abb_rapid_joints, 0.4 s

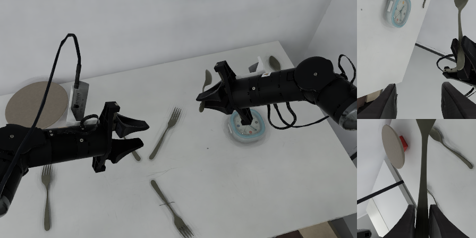R joints 8 86 -67 58 50 22, 357 -101 249, 42 71 -57, -49 -36 -80, 10. L joints -12 86 -65 -69 61 -11, 307 49 254, 19 -86 -48, 36 -40 85, 35. Camera 13 44 770, 51 -13 -85, -25 -97 0
T_ROB_R: MoveAbsJ [7.8,86.3,-66.7,57.9,50.2,22.5], vmax, fine, tool0;
T_ROB_R: g_MoveTo 9.9;
T_ROB_L: MoveAbsJ [-12.3,86.2,-64.8,-68.7,61.3,-11.3], vmax, fine, tool0;
T_ROB_L: g_MoveTo 34.7;

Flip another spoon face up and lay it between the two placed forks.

T_ROB_R: MoveAbsJ [12.9,86.9,-64.5,72.5,50.4,24.9], vmax, fine, tool0;
T_ROB_R: g_MoveTo 0.0;
T_ROB_L: MoveAbsJ [-10.5,86.6,-63.0,-77.3,60.4,-19.2], vmax, fine, tool0;
